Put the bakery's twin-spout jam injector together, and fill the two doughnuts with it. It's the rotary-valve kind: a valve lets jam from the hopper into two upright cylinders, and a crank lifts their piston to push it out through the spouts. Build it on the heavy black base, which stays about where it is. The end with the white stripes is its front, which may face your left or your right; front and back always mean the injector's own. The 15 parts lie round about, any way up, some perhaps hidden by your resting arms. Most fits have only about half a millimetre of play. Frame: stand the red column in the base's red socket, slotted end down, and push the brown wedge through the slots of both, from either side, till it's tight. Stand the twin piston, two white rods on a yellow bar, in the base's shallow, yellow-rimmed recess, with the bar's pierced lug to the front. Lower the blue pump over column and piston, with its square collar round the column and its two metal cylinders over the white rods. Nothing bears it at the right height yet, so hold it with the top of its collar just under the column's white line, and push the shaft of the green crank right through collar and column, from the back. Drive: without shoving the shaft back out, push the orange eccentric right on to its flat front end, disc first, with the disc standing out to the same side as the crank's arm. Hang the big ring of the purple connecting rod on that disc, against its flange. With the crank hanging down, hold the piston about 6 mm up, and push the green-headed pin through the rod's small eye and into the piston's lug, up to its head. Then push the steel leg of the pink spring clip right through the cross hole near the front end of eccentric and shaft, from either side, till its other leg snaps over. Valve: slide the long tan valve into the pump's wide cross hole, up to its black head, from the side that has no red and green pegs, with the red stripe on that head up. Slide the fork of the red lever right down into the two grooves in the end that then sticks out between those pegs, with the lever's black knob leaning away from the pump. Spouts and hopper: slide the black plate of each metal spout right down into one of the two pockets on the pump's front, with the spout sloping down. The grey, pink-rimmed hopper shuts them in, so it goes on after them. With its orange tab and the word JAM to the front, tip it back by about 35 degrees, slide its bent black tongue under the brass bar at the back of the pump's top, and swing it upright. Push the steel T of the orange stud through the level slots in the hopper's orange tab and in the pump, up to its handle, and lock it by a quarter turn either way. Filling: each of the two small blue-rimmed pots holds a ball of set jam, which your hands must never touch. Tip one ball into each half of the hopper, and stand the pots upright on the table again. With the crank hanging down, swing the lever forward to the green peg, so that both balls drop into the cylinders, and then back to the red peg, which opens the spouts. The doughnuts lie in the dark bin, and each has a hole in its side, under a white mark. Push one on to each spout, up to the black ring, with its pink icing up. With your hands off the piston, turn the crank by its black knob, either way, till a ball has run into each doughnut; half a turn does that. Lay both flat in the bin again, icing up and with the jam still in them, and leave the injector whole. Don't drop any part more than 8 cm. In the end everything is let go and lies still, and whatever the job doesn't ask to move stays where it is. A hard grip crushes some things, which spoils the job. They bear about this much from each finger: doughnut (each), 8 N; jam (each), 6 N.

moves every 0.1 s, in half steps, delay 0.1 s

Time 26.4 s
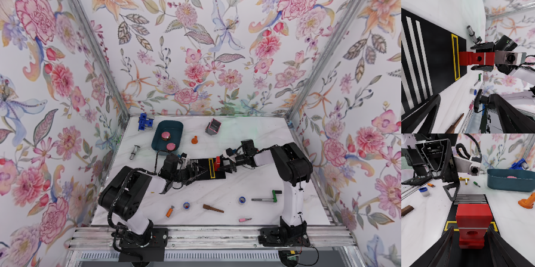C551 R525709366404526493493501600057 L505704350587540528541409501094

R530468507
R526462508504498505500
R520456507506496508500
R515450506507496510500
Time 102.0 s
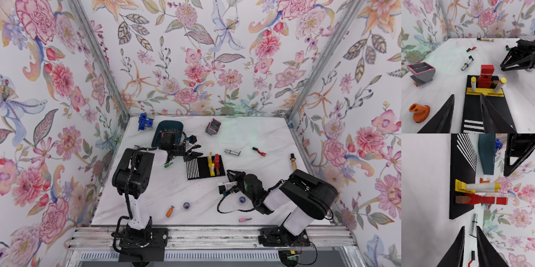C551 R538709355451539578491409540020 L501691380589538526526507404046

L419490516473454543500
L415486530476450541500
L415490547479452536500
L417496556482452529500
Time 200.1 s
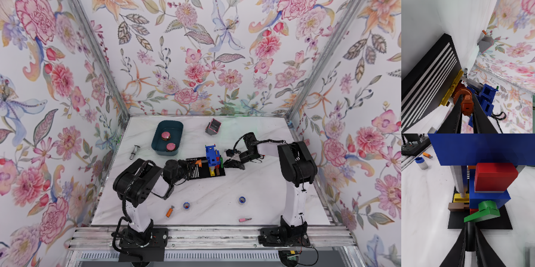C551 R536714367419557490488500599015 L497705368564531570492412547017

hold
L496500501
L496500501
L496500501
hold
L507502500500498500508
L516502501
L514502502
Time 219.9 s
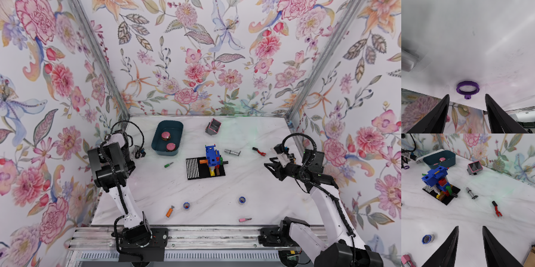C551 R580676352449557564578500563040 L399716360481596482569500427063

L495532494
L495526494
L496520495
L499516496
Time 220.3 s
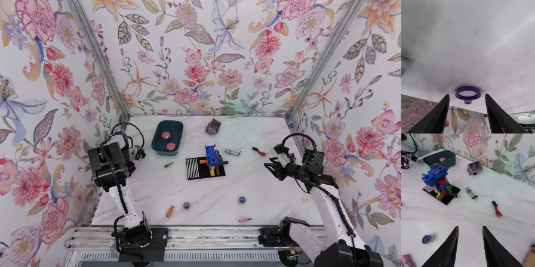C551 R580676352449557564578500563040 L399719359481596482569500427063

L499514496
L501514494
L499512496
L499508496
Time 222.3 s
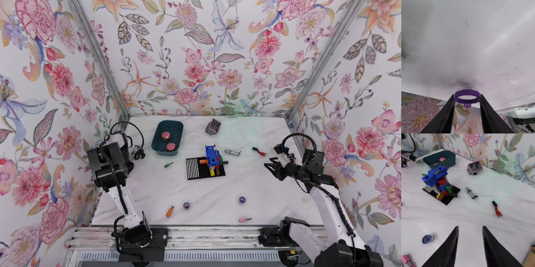C551 R580676352449557564578500563040 L399715358481596480568498427042

L503478508
L504494502
L504502499
L502506499
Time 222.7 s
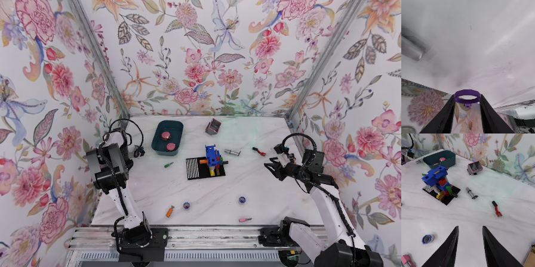C551 R580676352449557564578500563040 L399711359480596482568500426042

L500504500
L500504500
L500504500
L500504500
L500504500
L500504500
L500504500
L500504500
R491500504511496494500 L526490491503506490490
R483498508519494488500 L551476481507512480490
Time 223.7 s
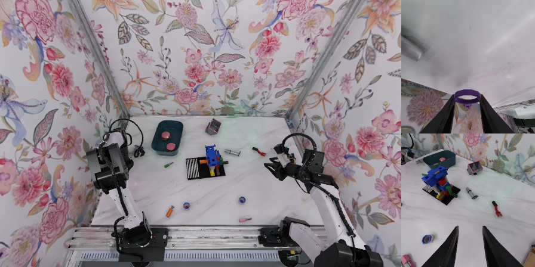C551 R580676352449557564578499563040 L400712359481596482568500427042

R482500509523492485500 L560468477509516478490
R477508510528494481500 L573458474512520473490
R481514515530496477500 L581460474513522470490
R482518516529498478500 L578470471509520468490
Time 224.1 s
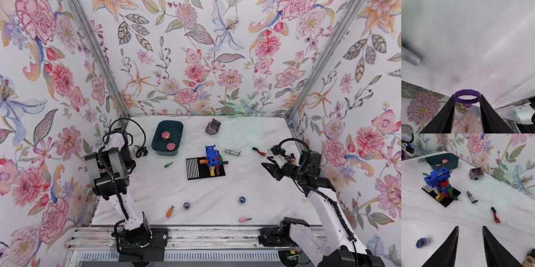C551 R575676353447552567573487567040 L409706356490599490563498422042

R481522522532502476500 L585474470509522466490
R477528525535504473500 L592476472512522463490
R480526523533506475500 L586480474512520466490
R479530529535508473500 L590480479515518463490
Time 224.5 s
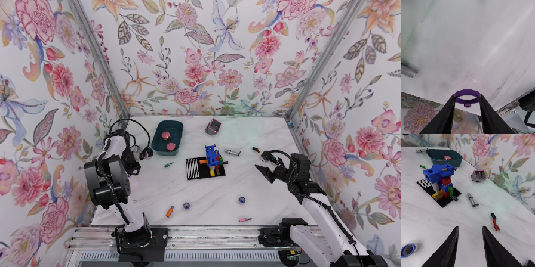C551 R568682353449549570567472569040 L421703353504600496556494417042

R479530531538512471500 L593480484516518462490
R479530529534512472500 L582486485515516466490
R481528527535514471500 L587484492518516464490
R480524530537516469500 L592484498521516461490
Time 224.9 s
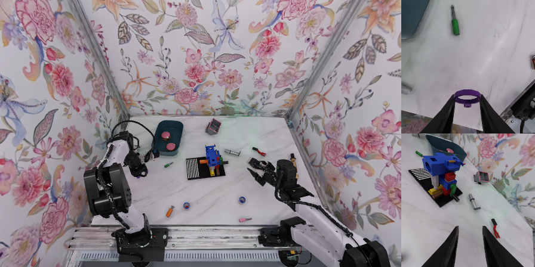C551 R562689355454548575560455566040 L432700350519598501549491413042

R485514527535514473500 L578486501519514465490
R484512525535514471500 L583484507522512463490
R482504526540514470500 L588484513524512459490
R486500521535512476500 L576488510521510464490
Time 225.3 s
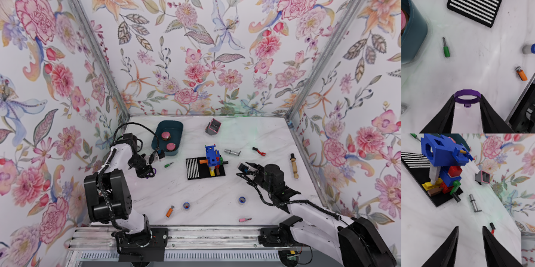C551 R555695356460545580551439560040 L444699350535593507543490410042

R481500517535510473500 L582486518522510460490
R477492520539512472500 L585484523524508456490
R482490516533510477500 L573484520521506464490
R477490513535508476500 L579482525521506459490
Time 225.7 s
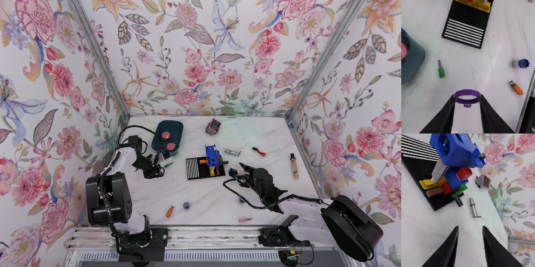C551 R547700357463542583538425555040 L455699350551585511537490408042

R472482516539510475500 L584480531523506455490
R478484514533510480500 L569484528519506463490
R467484513533508477500 L574484531520506460490
R461472518539508478500 L579486541520506454490
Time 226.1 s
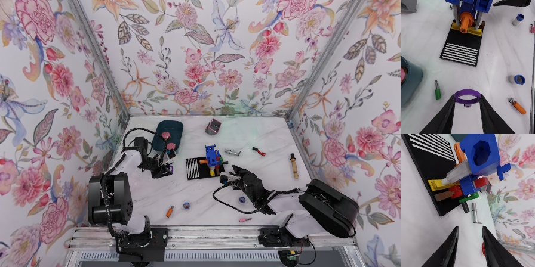C551 R542702357467538586525415547040 L465698354564575516533492406042

R469474516535508483500 L566492530515506461490
R463486508534506482500 L571498537514508456490
R464488505537506479500 L576496543518510454490
R468486507532508483500 L565496536515510461490
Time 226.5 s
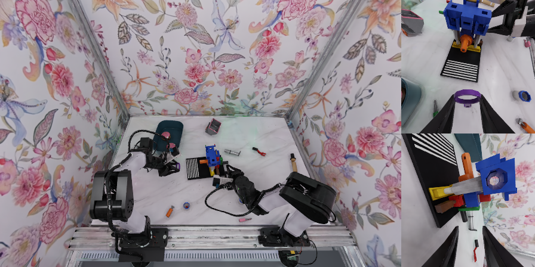C551 R534704358468531590512407536040 L475699358577562517528491405042

R464490499531506484500 L568500536517512459490
R468486501532508483500 L572500541520512457490
R480490500526508488500 L577512542520514454490
R496488501518510494500 L576518537519516455490
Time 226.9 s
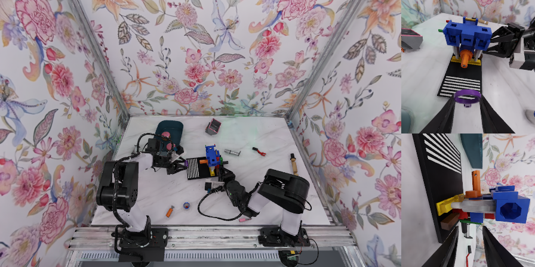C551 R525707357468524591500403526040 L486703362587547515522490403042

R515478503513512500500 L567514535522514460490
R516480505511512504500 L560508532526514462490
R515486503508510504500 L557496525524512472490
R514488502505510504500 L553488520521510479490
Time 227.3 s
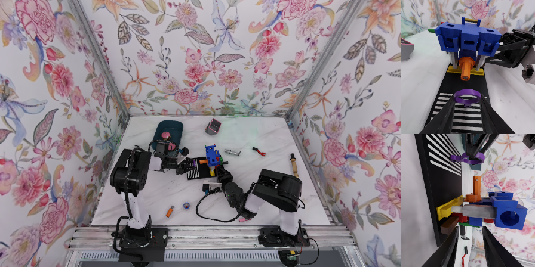C551 R525705357469520593500402521040 L496709367594533512516491402042

R513494500504508502500 L535480513517506487490
R509500498 L531484511514504489490
R505502496 L527488509511502492490
R502506496 L530494507508502494490
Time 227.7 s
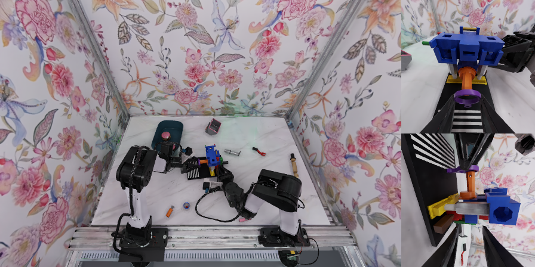C551 R526704358473517595502402519040 L501707368595528511513495401042

R502508496 L522496506506502495490
R502506499 L517496509508500497490
R502504499 L515498513509498498490
L518498514509498498490
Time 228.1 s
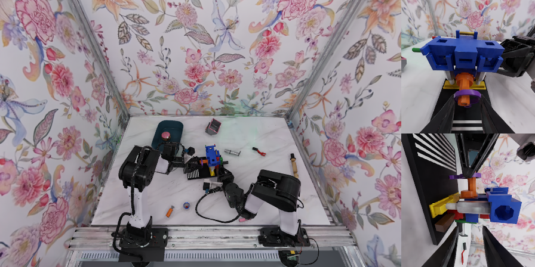C551 R527704357473518595502402519040 L504706367596526510512494401042

L521498514509498498490
L521498514509498498490
L515496516509498498490
L509496516512498499490
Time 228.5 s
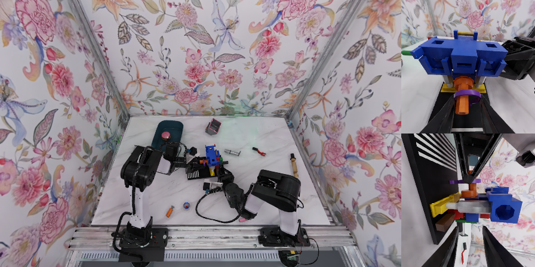C551 R527704357473518595502402519040 L507707367596527509512493401042

L505496516512498499490
L504498515512498499490
L503498513509498498490
L503498513509498498490
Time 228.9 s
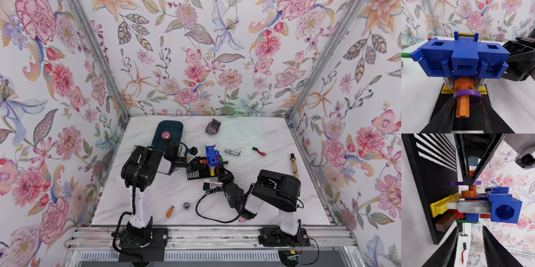C551 R527704357473518595502402519040 L507707368596527510512494401042

L503498510509498498490
L503496508507500500490
L502496503
hold
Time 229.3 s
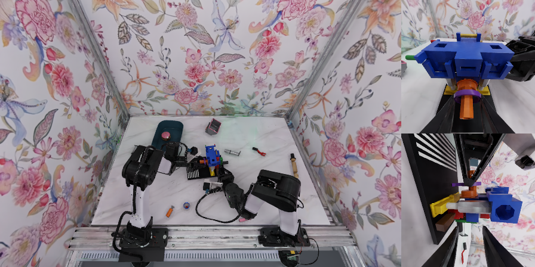C551 R527704357473518595502402519040 L508706369596526512513497401042

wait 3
L502506499
L507512500
L506512501
L508510501499500498490
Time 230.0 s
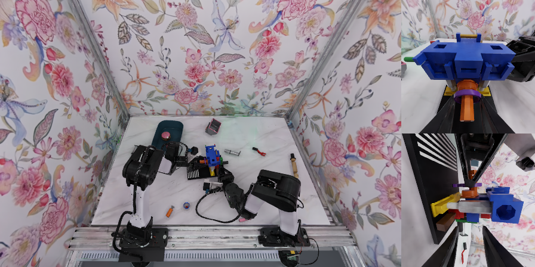C551 R527705357473518595501402519040 L508707369596526511512497401042

L510506503
L508502504
L505500504
hold
